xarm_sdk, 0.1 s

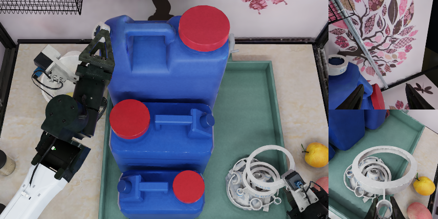R 170 -325 188, 69 25 -68, 51 -83 22, 19. L 413 127 492, 96 -19 20, -24 -28 93, 66. Camera -2 -2 1076, 41 0 -91, 0 -100 0
right.set_servo_cartesian([170.0, -324.7, 187.7, 162.0, -44.3, 44.6])
right.set_gripper_position(171)
left.set_servo_cartesian([413.2, 127.2, 492.4, 78.0, -18.6, 82.8])
left.set_gripper_position(593)

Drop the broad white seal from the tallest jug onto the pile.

right.set_servo_cartesian([159.6, -316.4, 170.9, 165.2, -44.4, 43.3])
right.set_gripper_position(0)
left.set_servo_cartesian([416.4, 128.8, 483.3, 78.3, -21.5, 81.8])
left.set_gripper_position(594)
